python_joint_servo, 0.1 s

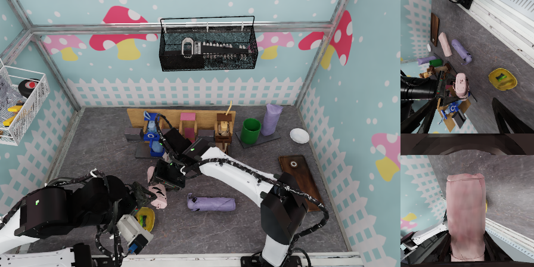R joints 49 99 85 -47 -31 60, 213 71 177, -13 64 -75, -10 -76 -64, 44. L joints -67 55 68 -65 -7 79, 114 87 252, 34 -52 -79, -47 63 -62, 91. Camera -116 -70 882, 61 0 -79, -1 -100 0
right.servo_j([0.852, 1.733, 1.491, -0.825, -0.541, 1.043])
right.gripper.move(0.044)
left.servo_j([-1.171, 0.968, 1.195, -1.139, -0.113, 1.387])
left.gripper.move(0.091)

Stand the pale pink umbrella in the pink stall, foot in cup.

right.servo_j([0.855, 1.728, 1.482, -0.825, -0.556, 1.041])
right.gripper.move(0.000)
left.servo_j([-1.169, 0.953, 1.194, -1.125, -0.114, 1.380])
